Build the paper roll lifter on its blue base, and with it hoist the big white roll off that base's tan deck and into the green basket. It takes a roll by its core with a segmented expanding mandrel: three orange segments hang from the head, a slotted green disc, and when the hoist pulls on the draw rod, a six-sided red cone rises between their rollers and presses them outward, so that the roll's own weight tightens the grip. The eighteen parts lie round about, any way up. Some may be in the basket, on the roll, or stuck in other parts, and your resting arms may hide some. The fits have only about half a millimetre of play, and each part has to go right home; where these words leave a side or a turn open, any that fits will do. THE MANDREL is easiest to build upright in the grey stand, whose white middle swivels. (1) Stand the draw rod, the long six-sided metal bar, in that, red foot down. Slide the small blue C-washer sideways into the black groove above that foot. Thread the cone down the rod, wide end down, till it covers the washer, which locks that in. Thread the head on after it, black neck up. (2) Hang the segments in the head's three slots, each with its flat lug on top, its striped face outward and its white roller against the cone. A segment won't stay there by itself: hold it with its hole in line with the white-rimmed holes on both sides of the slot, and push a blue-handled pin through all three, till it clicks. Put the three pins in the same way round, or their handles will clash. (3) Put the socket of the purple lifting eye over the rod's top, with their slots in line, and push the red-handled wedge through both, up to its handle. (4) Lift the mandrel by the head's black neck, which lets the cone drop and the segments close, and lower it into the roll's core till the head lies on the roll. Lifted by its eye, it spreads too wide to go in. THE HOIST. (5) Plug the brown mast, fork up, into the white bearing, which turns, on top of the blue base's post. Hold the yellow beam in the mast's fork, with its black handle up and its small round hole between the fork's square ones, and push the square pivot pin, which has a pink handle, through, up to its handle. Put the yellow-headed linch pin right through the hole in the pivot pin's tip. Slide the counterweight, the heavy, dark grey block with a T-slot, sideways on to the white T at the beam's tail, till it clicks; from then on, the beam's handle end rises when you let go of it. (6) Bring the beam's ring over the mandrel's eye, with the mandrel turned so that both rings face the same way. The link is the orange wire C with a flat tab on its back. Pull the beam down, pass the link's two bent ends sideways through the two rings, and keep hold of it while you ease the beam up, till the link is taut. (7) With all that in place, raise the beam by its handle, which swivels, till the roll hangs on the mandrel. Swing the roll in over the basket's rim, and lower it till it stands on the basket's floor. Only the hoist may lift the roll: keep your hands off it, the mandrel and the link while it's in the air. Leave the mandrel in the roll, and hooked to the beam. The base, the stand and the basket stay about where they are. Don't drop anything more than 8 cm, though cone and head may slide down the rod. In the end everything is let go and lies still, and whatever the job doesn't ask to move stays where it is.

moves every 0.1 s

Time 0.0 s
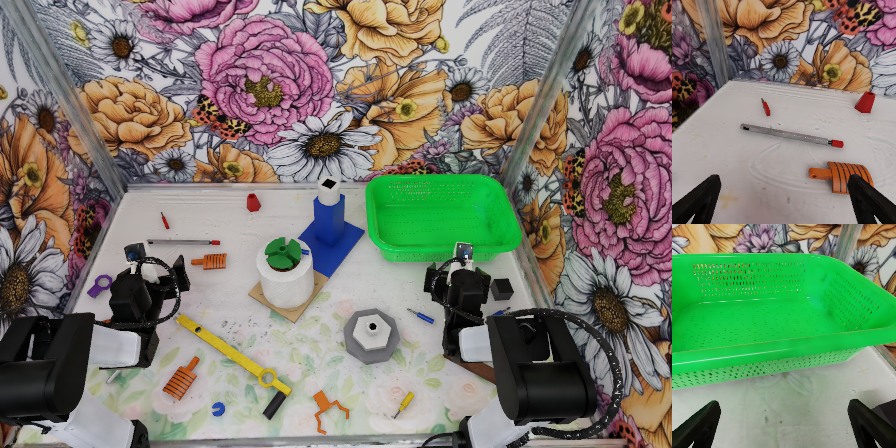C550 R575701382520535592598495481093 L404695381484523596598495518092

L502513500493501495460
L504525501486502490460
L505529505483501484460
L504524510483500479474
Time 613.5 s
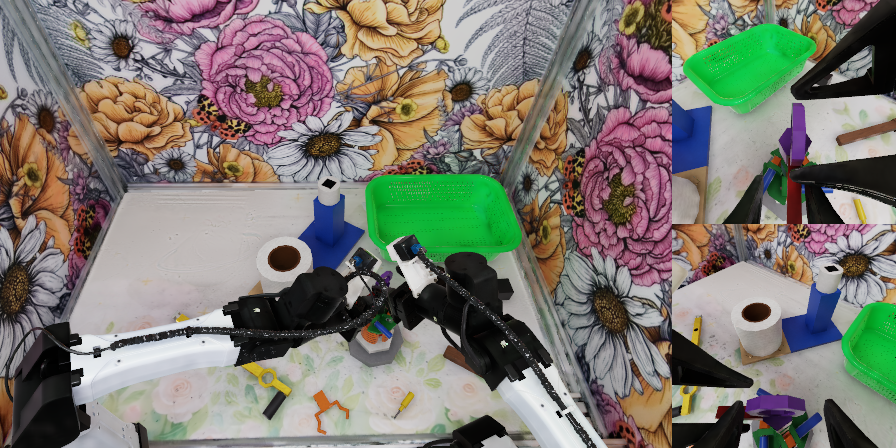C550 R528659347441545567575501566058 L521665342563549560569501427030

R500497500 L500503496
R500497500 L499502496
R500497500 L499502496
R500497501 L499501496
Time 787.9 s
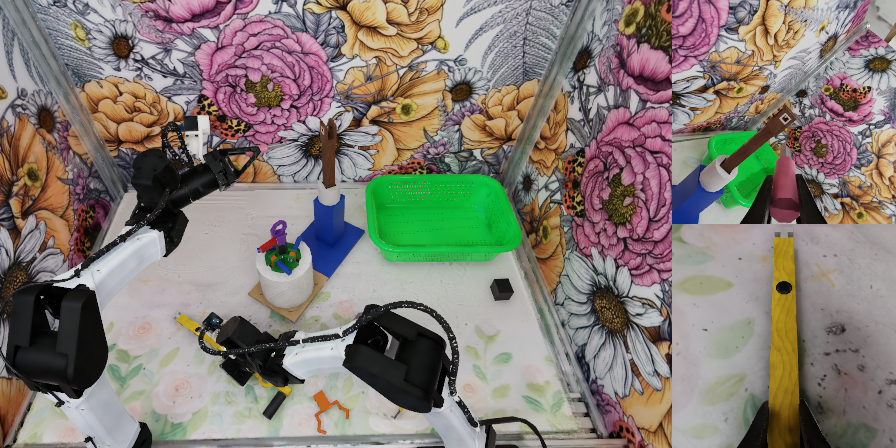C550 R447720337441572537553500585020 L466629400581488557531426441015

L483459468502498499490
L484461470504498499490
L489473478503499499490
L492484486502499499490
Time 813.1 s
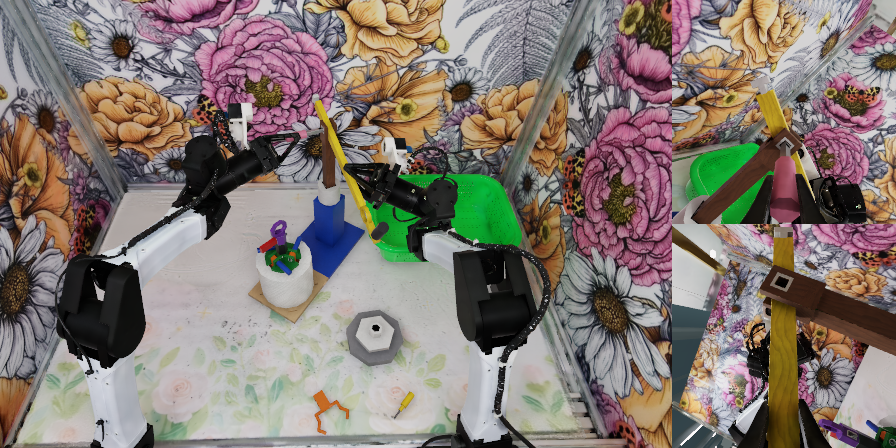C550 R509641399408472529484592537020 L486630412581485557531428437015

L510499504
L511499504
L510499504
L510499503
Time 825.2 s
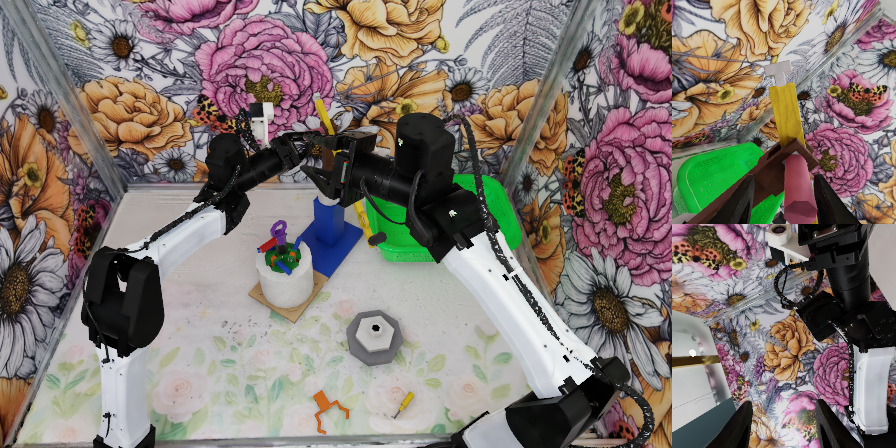C550 R492604366415511552485589457046 L495633415581486556530427439043

R492516463486501491500
R494516463487501491500
R496518461488501490500
R499520460488501488500
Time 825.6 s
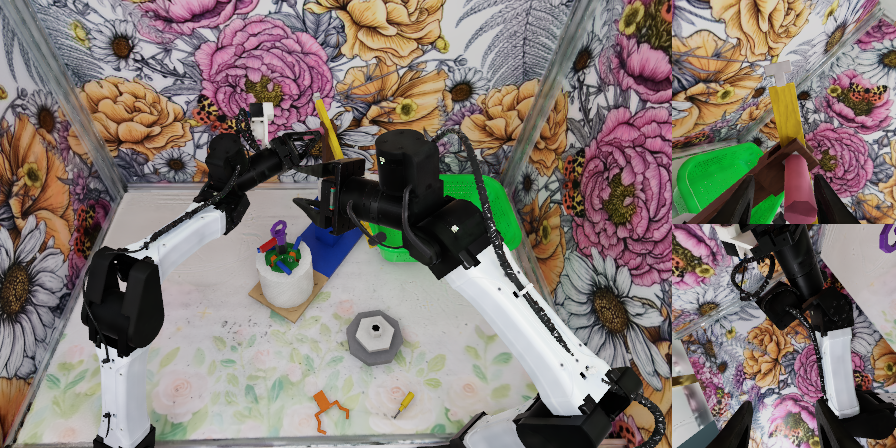C550 R490611355418527550495585447046 L495633415581486556530427439043

R501519462489501488500
R505520462490501487500
R509522462491501486500
R510521464492501487500
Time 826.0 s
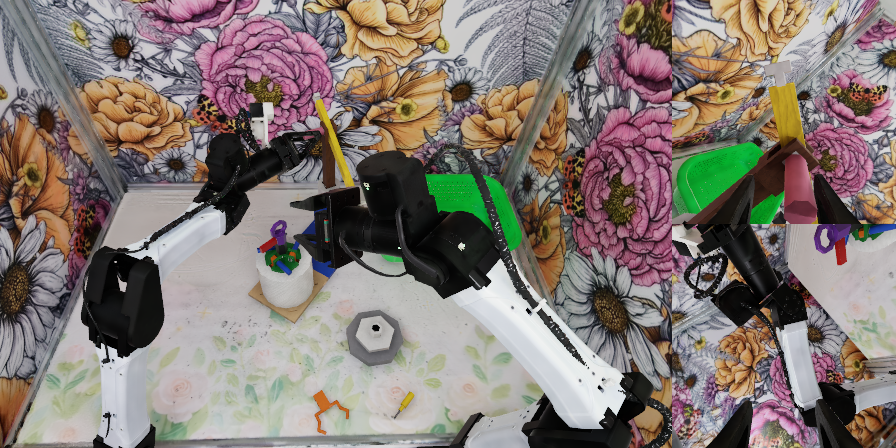C550 R490619343423544547508579440046 L495633415581486556530427439043

R512523466493500486500
R514527468493500485500
R514529470493500484500
R517532469494499482500
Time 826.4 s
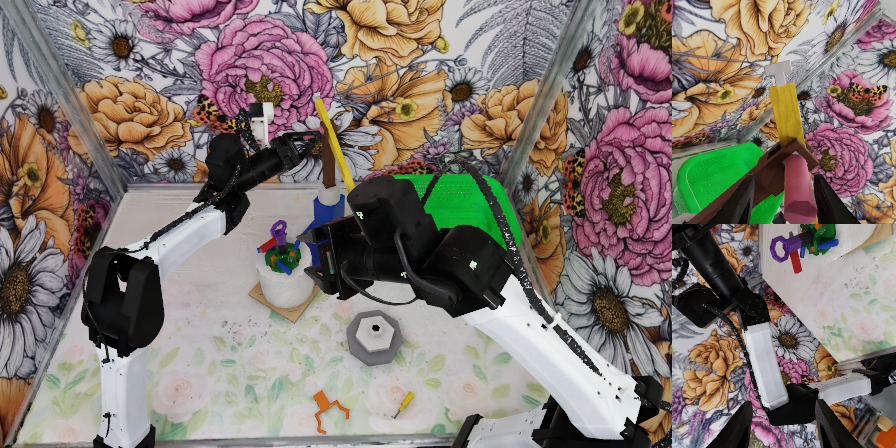C550 R493624335429555544519575437046 L495633415581486556530427439043

R521534469495499480500
R521532472496499482500
R524532473497498480500
R527533474497498479500
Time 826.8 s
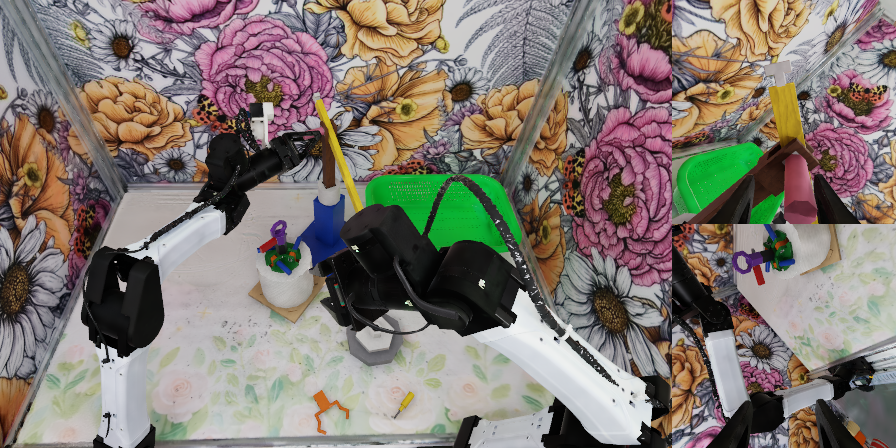C550 R499633325440569541534568435046 L495633415581486556530427439043

R522528480498498482500
R525531481498498481500
R528533481499497479500
R530538481500496477500
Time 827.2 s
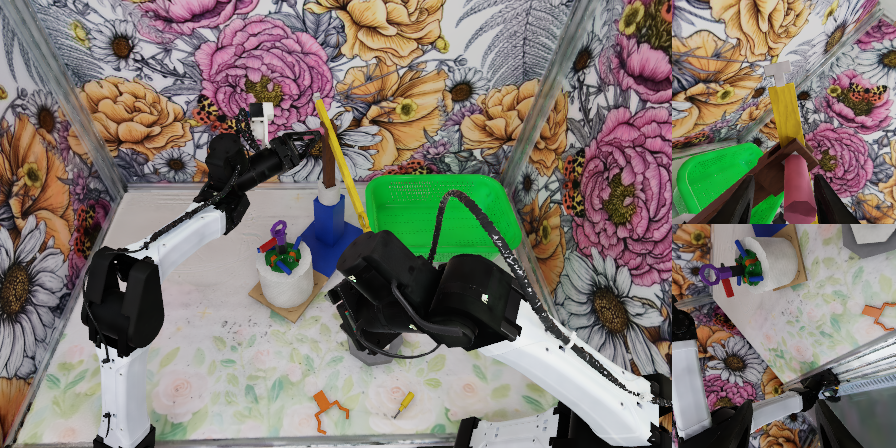C550 R506641319452578539547561436046 L495633415581486556530427438043

R531540483501496476500
R525542488501496478500
R519543491500495480500
R516545496499497483500 L501494496502502499500
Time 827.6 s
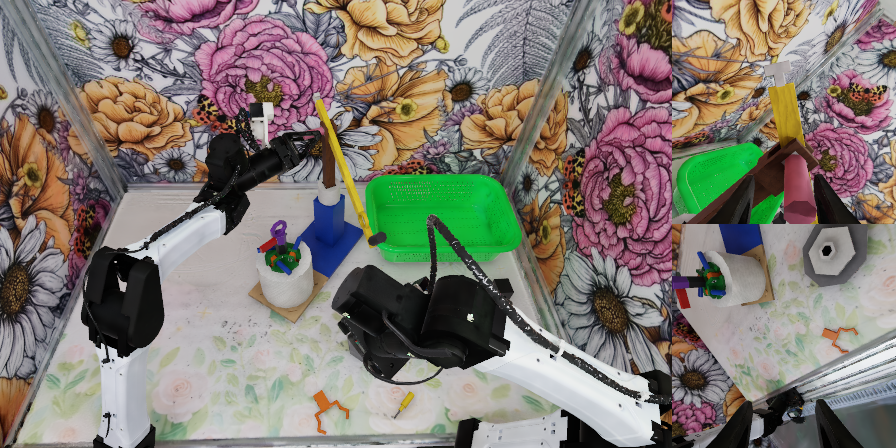C550 R513654315467586538561550439046 L495633415581486556530427438043

R516546499497498484500 L501489492505504499500
R514542501497499487500 L502485489506505498500
R513540502497499488500 L497488490505504499500
R514540502497500489500 L491492491503502499500
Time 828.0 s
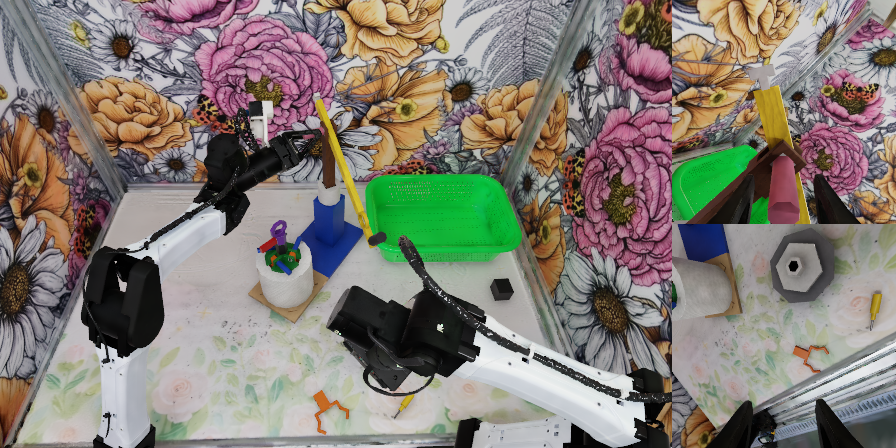C550 R518668315480592535569538439046 L495632414582483554528429435043

R516542501497500488500 L486494492
R512530501498500492500 L486490493
R514529500497500492500 L485482491504500499500
R517531500497501491500 L486479488505500499500
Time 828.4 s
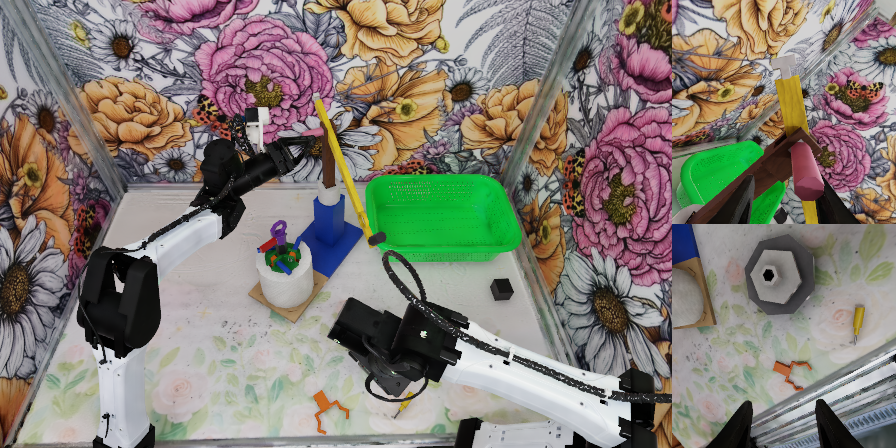C550 R522679316489594532572530438046 L492635414582484555528428437043

R522539498496501489500 L486481487505500499500
R517531497496501490500 L488483489504500499500
R518530496496501491500 L488486490503500499500
R521531496496501490500 L488489491
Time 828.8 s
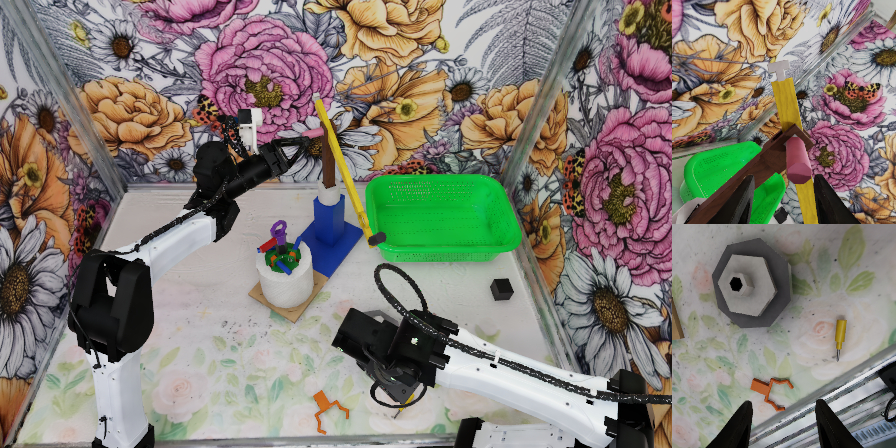C550 R528689315497596529574522436046 L489634412582484555529428437043

R528538493494501487500 L487490490502500500500
R523530494495501489500 L488488491
R520526494496500491500 L489486491502499500500
R518524495496500492500 L491484491
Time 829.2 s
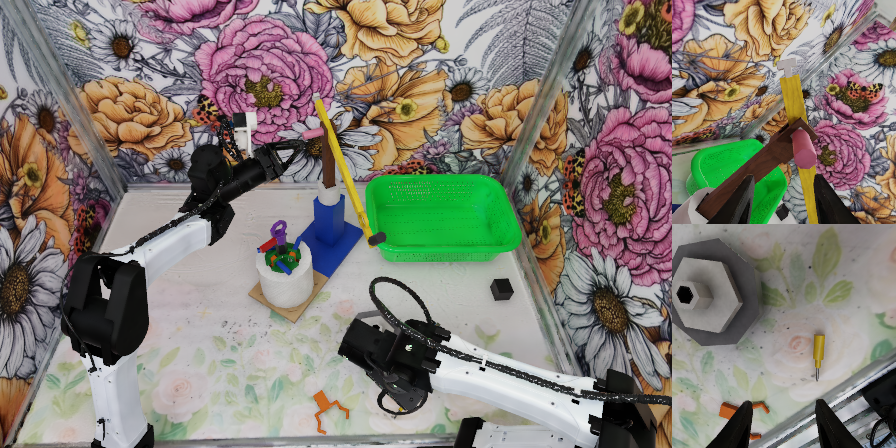C550 R534699314506597525575512435046 L487635411581485556530428438043

R519524494496501492500 L491484491
R517520495496501493500 L491485492
R513514495497500494500 L492487493
R513511494497500494500 L494488494
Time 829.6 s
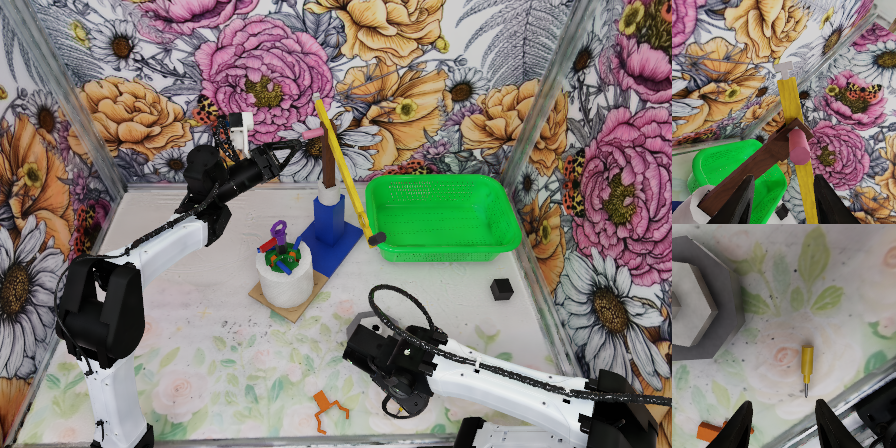C550 R537704314509597523575509435046 L485635410581485557530428438043

R513510493497500494500 L496488494
R515510493496501493500 L496487494
R516510493496501493500 L496487494
R516509492496501493500 L497488495
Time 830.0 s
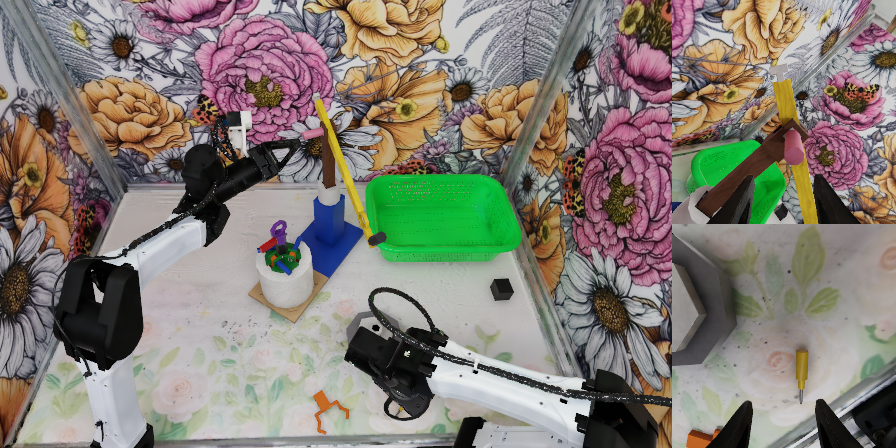C550 R538706313511597522576507435046 L485633409581484557530428437043

R516510491496501493500 L498492496
R515508492496501493500 L500498499
R513506493497501494500
R511504494497501495500 L500503501
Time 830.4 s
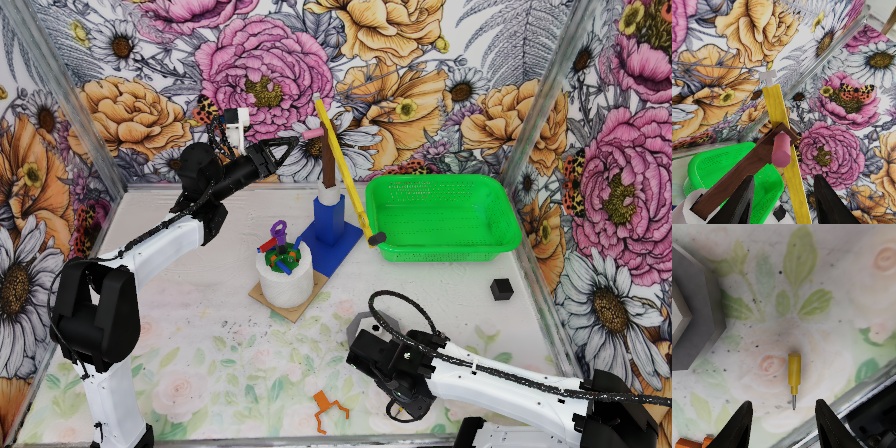C550 R540708312512597521576505435046 L485631408581483556529429436043

R511504494497501495500 L500502501
R511503494497501495500 L500502501
R511503494497501494500 L500502501
R510503494497501495500 L500502501
